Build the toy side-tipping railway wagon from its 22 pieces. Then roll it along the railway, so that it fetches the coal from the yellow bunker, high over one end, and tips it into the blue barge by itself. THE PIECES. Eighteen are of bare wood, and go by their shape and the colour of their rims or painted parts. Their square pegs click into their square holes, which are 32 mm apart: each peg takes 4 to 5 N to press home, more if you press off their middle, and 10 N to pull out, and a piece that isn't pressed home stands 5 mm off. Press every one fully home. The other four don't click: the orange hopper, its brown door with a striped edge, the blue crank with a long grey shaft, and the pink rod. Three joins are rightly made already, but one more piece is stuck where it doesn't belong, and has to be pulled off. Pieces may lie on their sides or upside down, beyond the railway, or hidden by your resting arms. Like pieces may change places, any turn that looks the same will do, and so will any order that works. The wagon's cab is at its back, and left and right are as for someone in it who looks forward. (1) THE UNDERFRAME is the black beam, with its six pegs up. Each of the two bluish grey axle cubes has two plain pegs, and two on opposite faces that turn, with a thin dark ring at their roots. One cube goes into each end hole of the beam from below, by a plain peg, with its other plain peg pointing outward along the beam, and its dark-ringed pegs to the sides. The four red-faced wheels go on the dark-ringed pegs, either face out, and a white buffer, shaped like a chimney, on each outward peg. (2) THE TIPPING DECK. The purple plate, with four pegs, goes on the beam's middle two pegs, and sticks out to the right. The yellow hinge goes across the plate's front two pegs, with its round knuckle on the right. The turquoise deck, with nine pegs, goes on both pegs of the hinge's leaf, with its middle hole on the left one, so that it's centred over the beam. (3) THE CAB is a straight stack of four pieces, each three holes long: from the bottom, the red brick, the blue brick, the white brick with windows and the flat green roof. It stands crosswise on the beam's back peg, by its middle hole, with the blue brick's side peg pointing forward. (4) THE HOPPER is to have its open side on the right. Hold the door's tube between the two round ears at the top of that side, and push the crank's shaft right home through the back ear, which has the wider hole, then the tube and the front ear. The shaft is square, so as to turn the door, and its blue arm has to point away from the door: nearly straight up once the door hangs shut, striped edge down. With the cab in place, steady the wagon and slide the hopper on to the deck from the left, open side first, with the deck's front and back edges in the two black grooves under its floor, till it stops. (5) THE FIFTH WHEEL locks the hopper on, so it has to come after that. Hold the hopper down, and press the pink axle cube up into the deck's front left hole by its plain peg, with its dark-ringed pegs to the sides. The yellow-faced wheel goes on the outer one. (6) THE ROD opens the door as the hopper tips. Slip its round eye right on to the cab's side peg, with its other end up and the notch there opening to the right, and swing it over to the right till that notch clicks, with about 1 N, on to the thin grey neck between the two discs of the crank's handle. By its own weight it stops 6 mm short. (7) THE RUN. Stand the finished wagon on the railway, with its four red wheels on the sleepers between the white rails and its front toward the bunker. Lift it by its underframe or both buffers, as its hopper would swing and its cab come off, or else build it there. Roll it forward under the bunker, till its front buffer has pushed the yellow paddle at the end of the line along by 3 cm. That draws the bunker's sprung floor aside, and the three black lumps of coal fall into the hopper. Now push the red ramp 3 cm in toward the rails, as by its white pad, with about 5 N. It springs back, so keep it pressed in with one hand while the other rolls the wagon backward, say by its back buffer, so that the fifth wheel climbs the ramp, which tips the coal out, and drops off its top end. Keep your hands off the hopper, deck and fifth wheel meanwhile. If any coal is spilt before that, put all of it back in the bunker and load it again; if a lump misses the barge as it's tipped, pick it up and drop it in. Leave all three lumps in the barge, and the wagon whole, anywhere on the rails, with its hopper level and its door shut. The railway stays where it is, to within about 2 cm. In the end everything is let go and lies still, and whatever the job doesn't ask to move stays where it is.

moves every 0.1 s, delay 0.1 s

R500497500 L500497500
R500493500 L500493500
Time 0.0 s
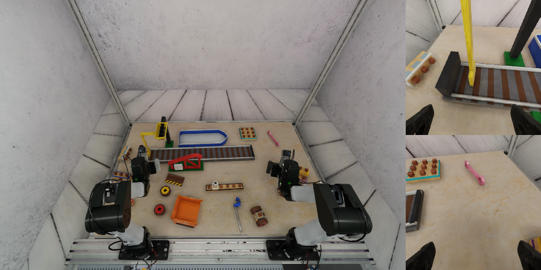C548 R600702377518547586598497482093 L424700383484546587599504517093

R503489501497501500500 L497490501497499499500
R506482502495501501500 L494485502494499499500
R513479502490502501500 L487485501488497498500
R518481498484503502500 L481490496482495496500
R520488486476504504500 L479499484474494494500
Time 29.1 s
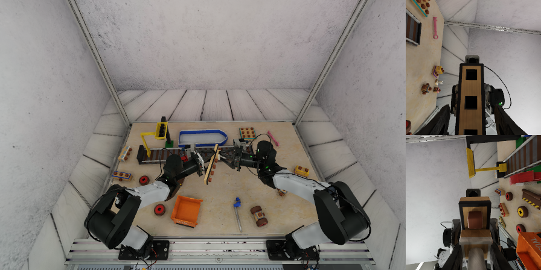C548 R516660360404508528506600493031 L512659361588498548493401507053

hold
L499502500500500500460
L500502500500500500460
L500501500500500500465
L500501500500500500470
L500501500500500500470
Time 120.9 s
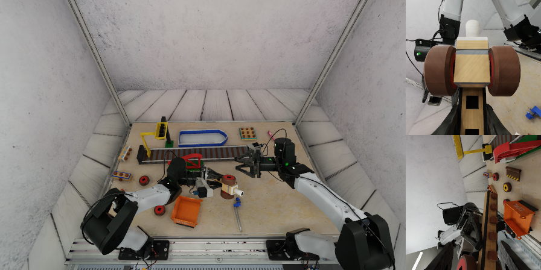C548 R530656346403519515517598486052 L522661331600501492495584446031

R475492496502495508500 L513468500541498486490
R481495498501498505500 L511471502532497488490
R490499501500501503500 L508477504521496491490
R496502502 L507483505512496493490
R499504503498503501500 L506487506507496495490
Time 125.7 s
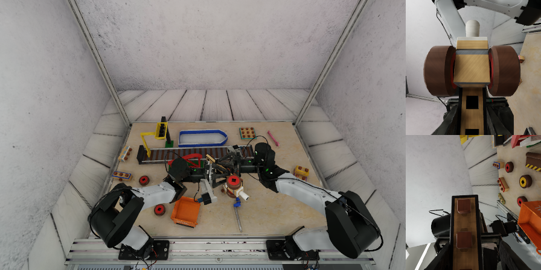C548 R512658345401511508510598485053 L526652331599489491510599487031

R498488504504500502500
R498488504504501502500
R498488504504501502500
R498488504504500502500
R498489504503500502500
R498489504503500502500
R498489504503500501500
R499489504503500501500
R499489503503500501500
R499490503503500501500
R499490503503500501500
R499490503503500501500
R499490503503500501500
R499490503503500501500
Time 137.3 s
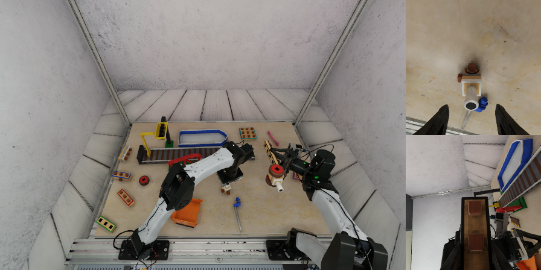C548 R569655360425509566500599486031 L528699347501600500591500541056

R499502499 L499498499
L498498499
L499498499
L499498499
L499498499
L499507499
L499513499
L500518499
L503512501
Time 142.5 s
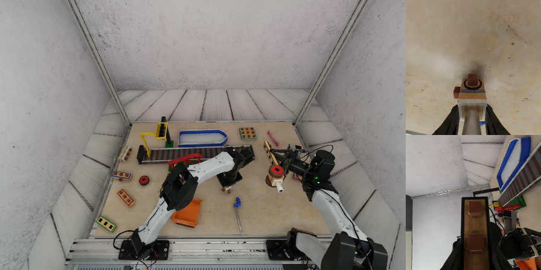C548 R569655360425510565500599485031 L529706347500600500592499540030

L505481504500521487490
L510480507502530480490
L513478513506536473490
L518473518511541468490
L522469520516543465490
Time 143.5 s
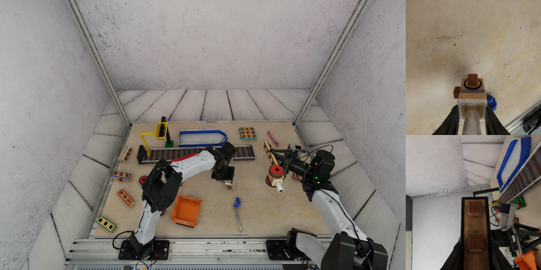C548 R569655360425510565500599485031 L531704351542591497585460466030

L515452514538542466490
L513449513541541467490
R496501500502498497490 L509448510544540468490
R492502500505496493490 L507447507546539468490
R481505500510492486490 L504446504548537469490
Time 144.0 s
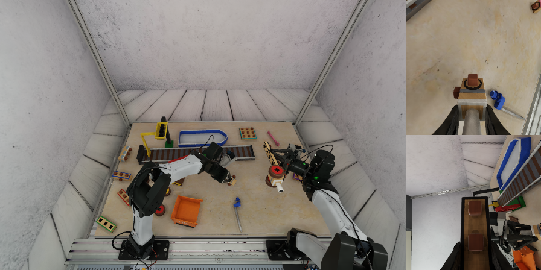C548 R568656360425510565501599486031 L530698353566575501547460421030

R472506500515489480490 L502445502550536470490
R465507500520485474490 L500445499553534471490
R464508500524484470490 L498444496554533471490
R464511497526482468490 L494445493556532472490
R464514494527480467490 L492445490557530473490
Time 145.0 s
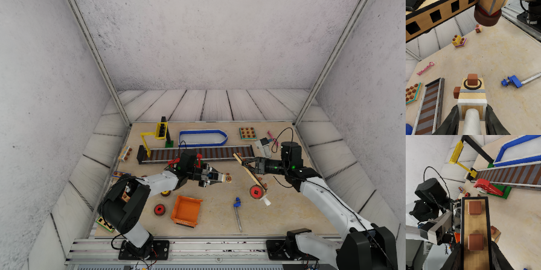C548 R540664350412536532548572551031 L520684346594535503484550415030

R475516475528470475490 L480470472561523479490
R478515473528469476490 L479483470559522481490
R480515471528468478490 L479492469557521482490
R484514472526468480490 L483491474549518484490
R488513473524469482490 L487490479540515486490
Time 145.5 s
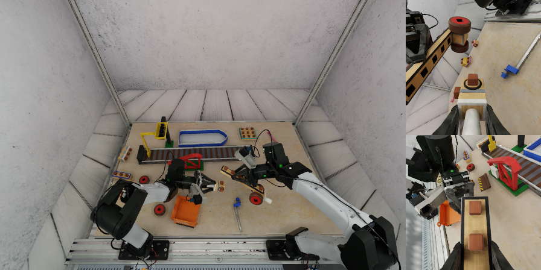C548 R529668339415552511533535588031 L512685336598520496481589459030

R493511480518476486490 L493486486529511489490
R496508484514481489490 L495485491521508491490
R499506492508489493490 L497485494515506493490
R500503497504494495490 L497487495510505494490
R500501501502498497490 L496489495508504495490
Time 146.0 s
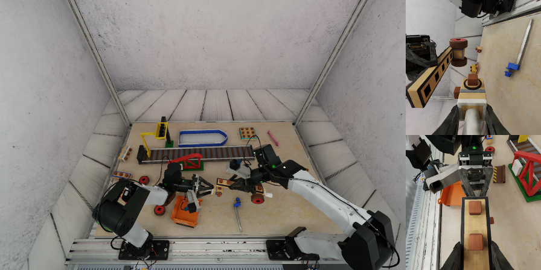C548 R526671332421562500510513599031 L511685333599514492485597483030

L496490495506504496490
R499499502 L496491495506504496490
R499499502 L496491495506503496490
R499499502 L496491496506503496490
R499499502 L496491496505503496490
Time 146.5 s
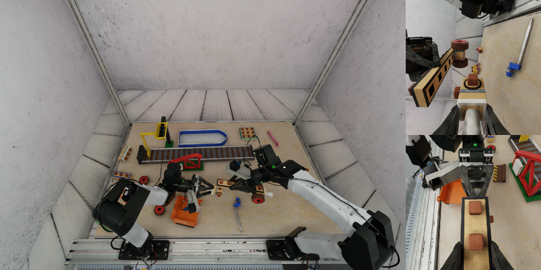C548 R526671332422562500509511599031 L511685332599513492486598485030

R499499502 L497490497505503496490
R499499502 L497491497505503496490
R499499502 L497491496505503497490
L497491496505503497490
L496491496504503497490
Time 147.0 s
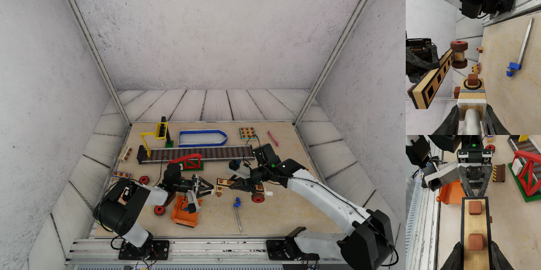C548 R526671332422563500510511599031 L511685333599513492486598485030

L497490496504503497490
L497490496504503497490
L497490496505503496490
L497490496505503496490
L497490496505503496490
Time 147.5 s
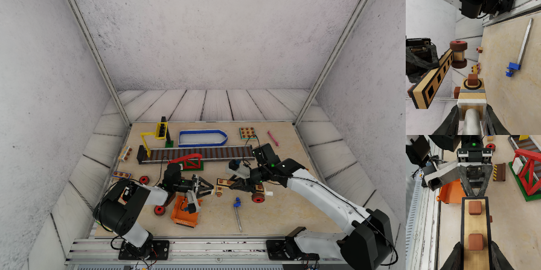C548 R526671332423563500510512599031 L511685332599513492486598485030

L496491496504503497490
L496491496504503497490
L496491496504503497490
L497491496504503497490
L496491496504503497490
L496491496504503497490
L496491496504503497490
L497487497504504496490
L497482498504504496490
L498479499505504496490
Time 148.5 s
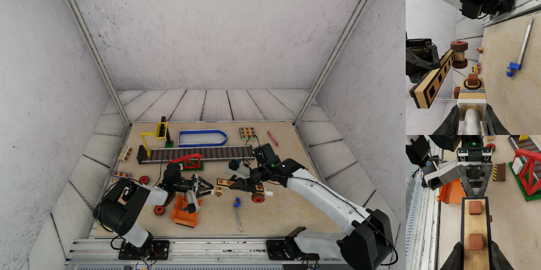C548 R526671332423563500510512599031 L510685332599512492486598485030

L499475500505504496490
L500477501505504496490
L500482500505503497490
L499487499504503497490
L499488499504502497490
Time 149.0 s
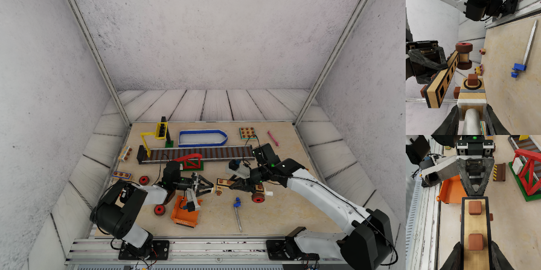C548 R526671332423563500510512599031 L510682333599511490487598486030

L499487499505502497490
L499487499505502497490
L499487499505502497490
L499487499505502497490
L499487500505502497490
L499488500504502497490
L499492500503502498490
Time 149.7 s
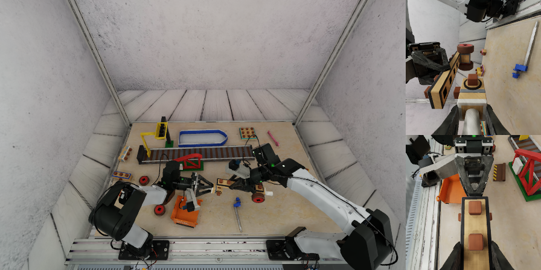C548 R526671332423563500510512599031 L510680332599511489488598487030

L500494500503501498490
L500494501503501498490
L500494501503501498490
L500495501503501498490
L500495501
L500495501
L500495501
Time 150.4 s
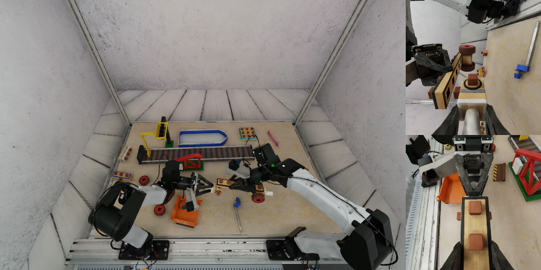C548 R526671332423563500510512599031 L510679332599510488489599488030

L500496501
L500496501
L500496501
L500496501
L500496501
L500496501
L500497501
L500497502
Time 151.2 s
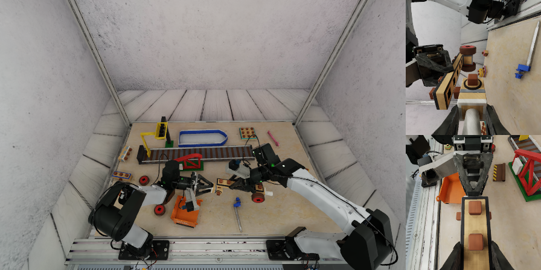C548 R526671332423563500510512599031 L510679332599509488489599489030

L500495502
L501493503
L501491503
L501489503
L501491501
L500494501
L500497500
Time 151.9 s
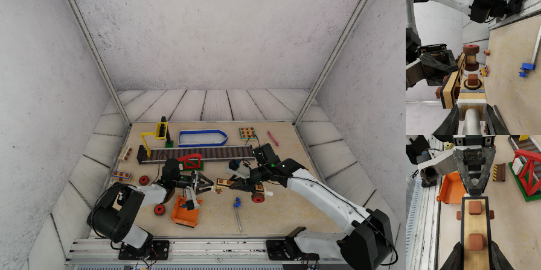C548 R526671332423563500510512599031 L510677333599509488490599491030

L500497500
L500497501
L500497501
L500497501
L500497501
L500496501
L500497500
L500498500
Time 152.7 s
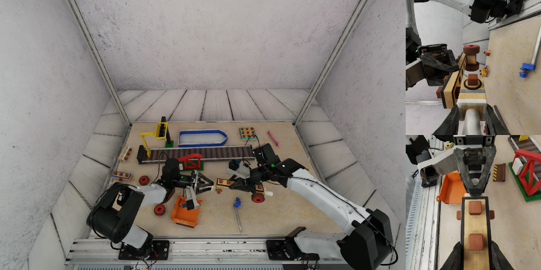C548 R526671332423563500510512599031 L510676333599509488490599491030

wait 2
R500501500 L501496500
L501494499501500500490
R504508497497501497490 L502488500504501499490
R507516495495502494490 L502484501507501497490
R513527491491503489490 L503475502512502495490
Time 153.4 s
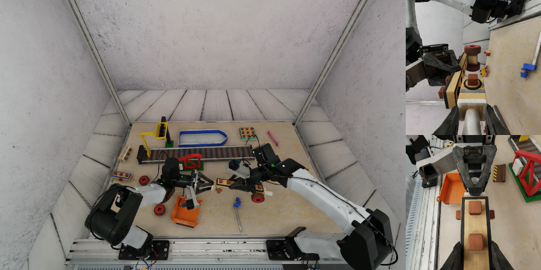C548 R526671332422563500509511599031 L510676333599509488490599490030

R518537487488504484490 L504464502517502492490
R525548480483504479490 L504453502524503489490
R531558473478505474490 L504444501529504486490
R531558474479505474490 L504447501527504487490
R532557475480505474490 L504448501526504488490
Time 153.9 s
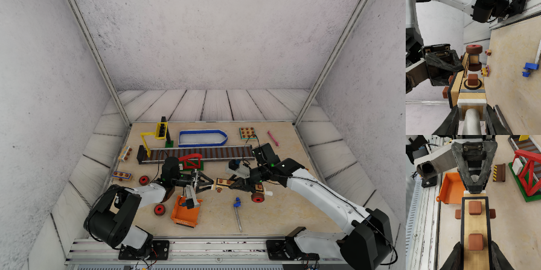C548 R526671332423563500509512599031 L510674333599509488490599491030

R531555476482505475490 L504449501525504488490
R530554477483504476490 L504450501524504488490
R530554477482504476490 L504448501526504487490
R529554476481504476490 L504447500527504487490
R520539483487503483490 L504462501519503491490
R512523491492502490490 L503477501512502494490
R505509496497501497490 L502489500505501498490
R498494501502500503490 L501502498499500501490
R499496501 L501501498
R499497500 L501501498
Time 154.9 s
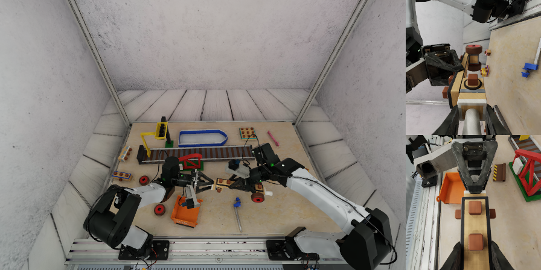C548 R526671332423563500509512599031 L510674333599510488489599490030

R499497501 L501501498
R500497501 L501501498
R500497501 L501501499
R500497501 L501501499
R499497500
R499497500 L501501499
R499497500 L501501499
R500497501
R500497501
R500497501
R499497500
R499497500
R499497500
R500497501
R500497501
R500497500
R499497500
R499497500
R499497500
R499497500
R500497500
R500497501
R500497501
R499497500 L500501500500500500523
R499497500 L500501500500500500523
R499497500 L500501500500500500521
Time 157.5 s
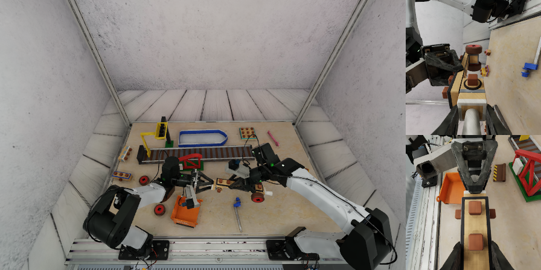C548 R526671333422563500509511599031 L510674333599510489489599490041

hold
R501500497
R502501497
R502501497
R502501497
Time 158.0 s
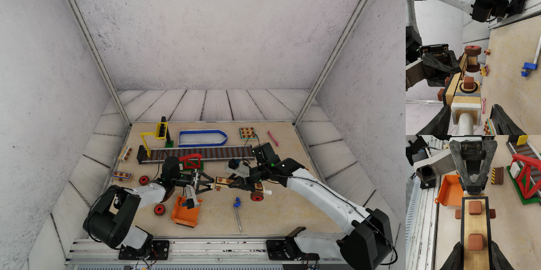C548 R525670333422562501509509599031 L510675333599510489489599490052

R501502496
R501502496
R501502497
R502502497
R502502497
R501502497
R501502497
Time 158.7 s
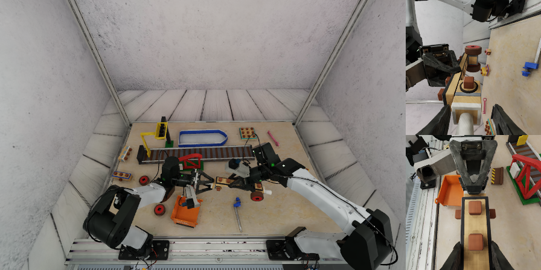C548 R525670333422562502509509599031 L510674333599510489489599491052

R501502497
R501502497
R501502497
R501502497
R502502497
R502502497
R501502497
R501502497
R501502497
R502502497
R501502497
R501502497
R501503497
R502502497
R501502497
R501502497
R501502497 L497500500499500500524
R502502497 L494500501499500500524
R502502497 L486499502499500500513
R501503497 L479498503
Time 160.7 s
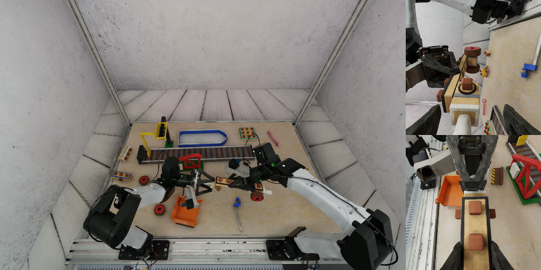C548 R525670333422562502509509599031 L510675333599510488489599490075

R501503497 L475498506496497503500
R501503497 L475496506493495504500
R501503497 L480497508484490508500
R501503497 L484498513477485510500
R501503497 L485501515471480513500
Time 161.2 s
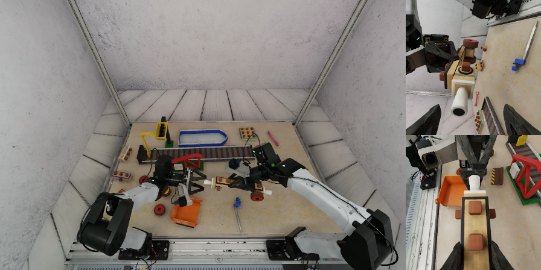C548 R525670333422562502509509599031 L502675335599513494486597478075

R501503497 L484505518466475516500
R501503497 L481508518462471517500
R501503497 L478511516461469518500
R501502498 L474513511460467518500
R501501498 L470514508461466518500
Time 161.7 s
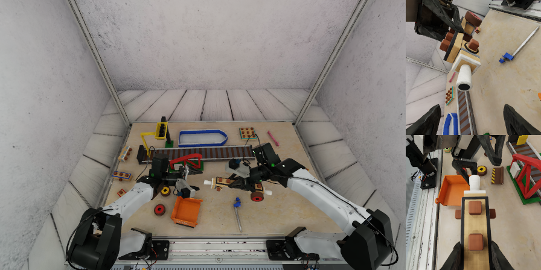C548 R526670333422562501510510599031 L496677340594532512481577439075

L466514503462464517500
L462514499463463517500
L458513492464462518500
L455512488466461518500
L451510482467460518500
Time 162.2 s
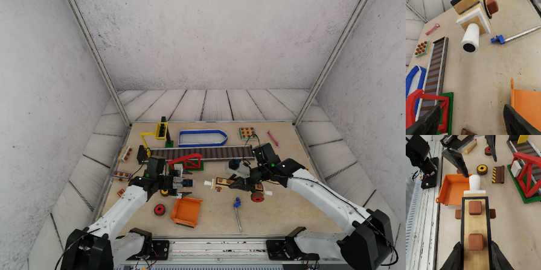C548 R526670333422562501510511599031 L485683339576559526501540408075

L448510477468459519500
L445508471470458520500
L443507465472458520500
L440507462473458522500
L439507461474458523500
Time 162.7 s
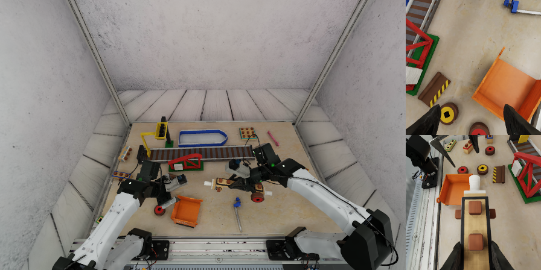C548 R526670332422562500509511599031 L469686330547583529539510409075

L444513470473461525500
L448518478472463526500
L457526489475470524500
L465533497477476522500
L475532501487484516500
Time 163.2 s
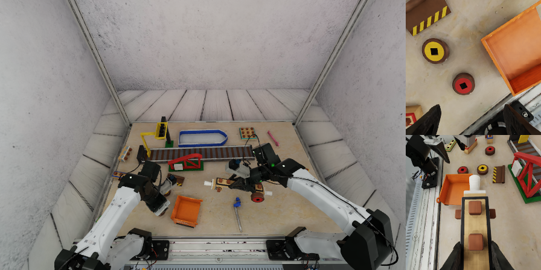C548 R526670332422562500509511599031 L452695321512599507572497431075

L482531501494490511500
L487522502500494507500
L490515504502496505500
L493507505503497503500
L494502504502498503500
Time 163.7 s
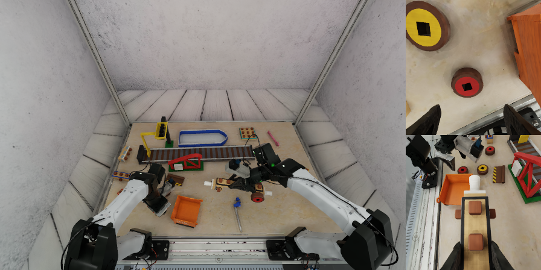C548 R526670332422562500509511599031 L448706320502600498579497439075

L494499503501498503500
L494499501501499503500
L494498500
L494498500
L494498499
L493498499
L493498498
L494498498
L494498498
L493498498
L493498499
L494498498
L494498499
L494498499
L493498499
L493498498
L494498498
L494498498
L493498498
L493498498
L494497498
L494498498
L494497499
L493506499
L493514499
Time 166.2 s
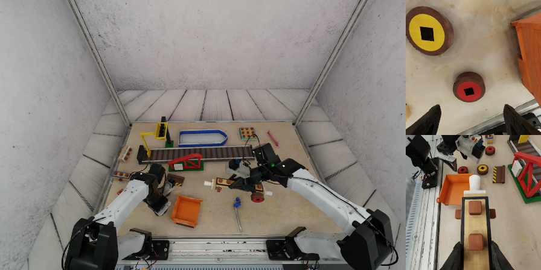C548 R526670332422562500509511599031 L448707321502600499580498440075

L493517500500499503500
L494515502
L495511504502499503500
L495509505502499502500
L494509504502499502500
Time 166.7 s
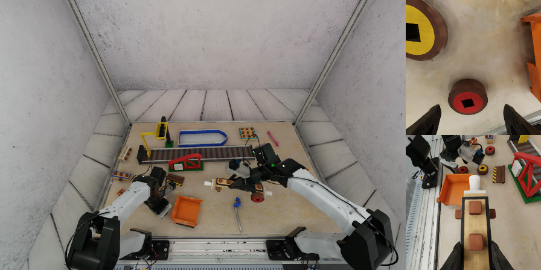C548 R526670332422562500509511599031 L448713321502600498580498440075

L494506503
L494506501
L495506502501500503500
L494507501500500503500
L494505501500500503500
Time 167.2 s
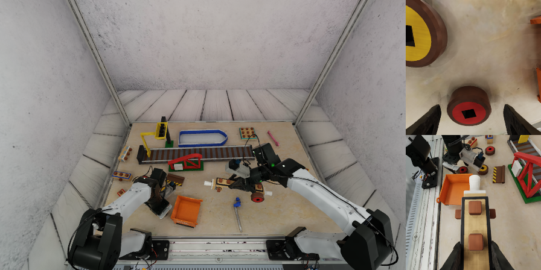C548 R526670332422562500509511599031 L448717321502600499580498440075

L495502501
L495500500
L494499499
L494499498
L494499499
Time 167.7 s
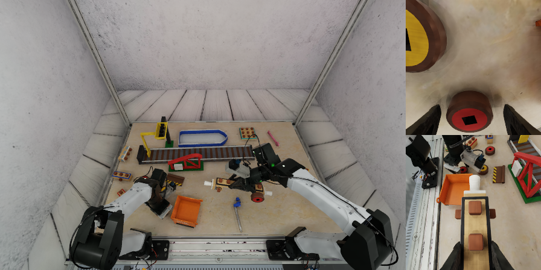C548 R526670332422562500509511599031 L448718322502600500580498440075

L494499499
L494499499
L494499498
L494499498
L495499498
L495499499
L496499499
L496499499
L496499499
L496499499
L496499499
L496499499
L497499499
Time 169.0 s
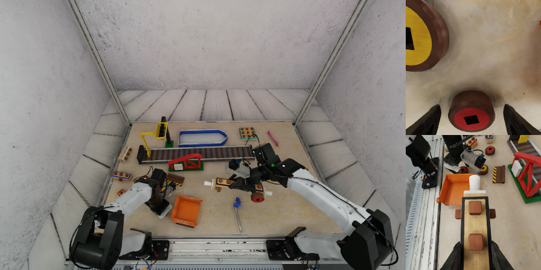C548 R526670332422562500509511599031 L447718322500600500580500441075

L498499499
L499499499
hold
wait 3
L499499499500500500460
L499499499500500500460
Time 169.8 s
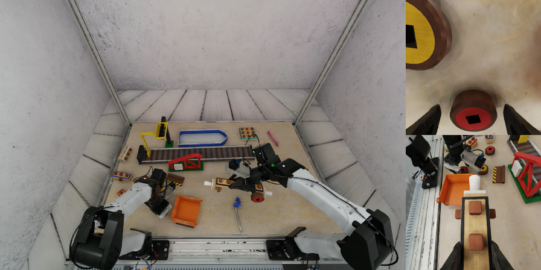C548 R526670332422562500509511599031 L447718322500600500581500441067

L500499499500500500460
L500499499500500500460
L500499499500500500460
L500499500500500500460
R500502500504499497490 L500496500
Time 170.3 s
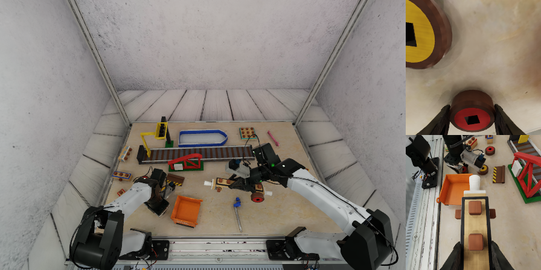C548 R526670332422562500509511599031 L447718322499600500581500441051

R499503500507498495490 L501492500
R499507501515497488490 L501484501
R500511502523496482490 L501476503
R502516506530495475490 L501468504
R505521512534495471490 L501466502
R507524519536495468490 L501463498501501499490
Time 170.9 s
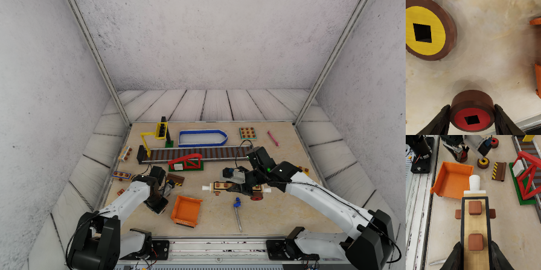C548 R523673330431572507501490600031 L447712322500600500581501441051

R508525523537495467490 L502460495502501498490
R508522525538495466490 L507453490506501494490
R507518527539494466490 L512447485509502490490
R506509527541494466490 L525446486509503483490
R506502527542494467490 L537448489506505478490
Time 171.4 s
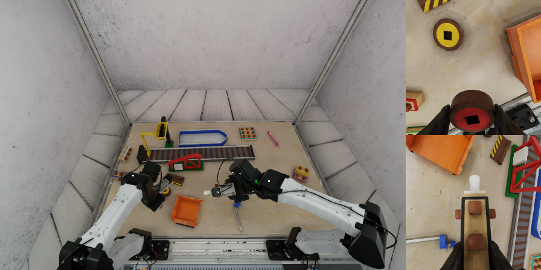C548 R522680332458585532477456587031 L448695321505599511581503441051

R505494524543495468490 L554458505499507473490
R505488523544495468490 L567465519493508469490
R504485520545496468490 L576472532489509466490
R503483517545497468490 L582475539488509464490
R501485513543498469490 L586474542489509462490
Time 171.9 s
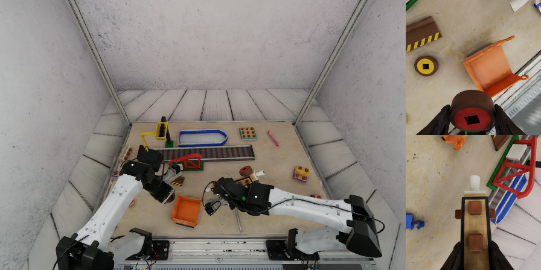C548 R519678333478574563446437555031 L466682326533594503573476436051

R501488510541499469490 L589470542490509460490
R504491509534502474490 L586472539489508461490
R507493508529503479490 L581475535488508463490
R511494508521505485490 L565478525490507469490
R512495508516505489490 L551479518493506474490
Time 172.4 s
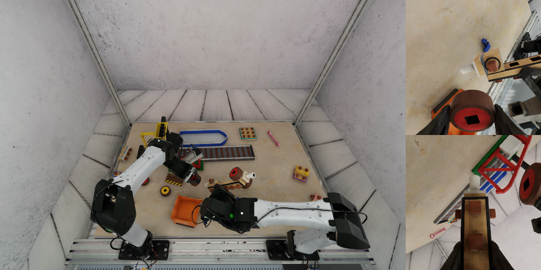C548 R515675333488553584426438528031 L494679342565574483552440439051

R512497508512505491490 L533481508496504481490
R511499507510504492490 L522482503499503487490
R511500506509504492490 L516485501500502490490
R511501506509504493490 L514487501500502492490
R511501505509504493490 L512488501500502493490
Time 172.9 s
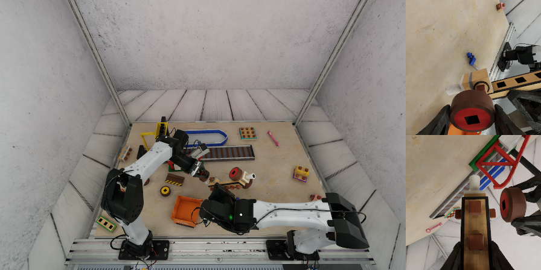C548 R515674333489549586425439526031 L502677345574564478542431441051

R511501505508504493490 L512489501501502494490
R511502505508504492490 L511489501501502494490
R511502505508504492490 L511489501501502494490
R511502505508504492490 L511489501501502494490
R511502505508504492490 L511489501501502494490
R511502505508504492490 L511489501501502494490
R510502504507504493490 L509491501500502495490
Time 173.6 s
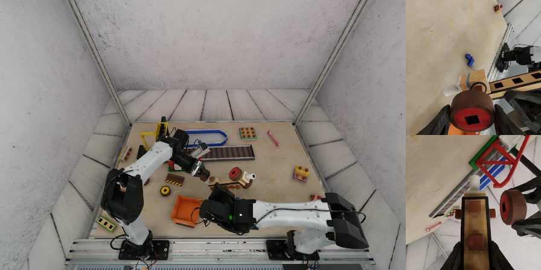C548 R515674334491548587425439525031 L503675345575562478541430441051

R509499503506503495490 L506495501500501496490
R506496503505502497490 L503499500
R506496502504502498490
R505496502504502499490
R504496502503502499490 L500502499
